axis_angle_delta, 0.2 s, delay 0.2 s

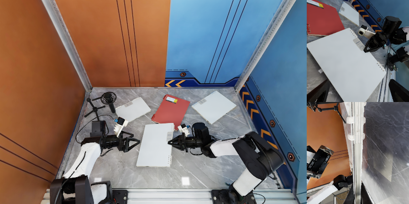R 253 -15 84, 11 93 -35, -12 -34 -93, 9. L 242 176 162, 29 -89 -35, -66 -45 60, 94. Camera -111 77 890, 63 0 -77, 0 -100 0

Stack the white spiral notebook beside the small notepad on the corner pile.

right position: 2.0 -2.6 4.7; rotation: 0.61 -0.32 -0.72 13.6; gripper: 0.4
left position: 0.7 -1.6 -1.2; rotation: 0.37 -0.93 -0.01 18.7
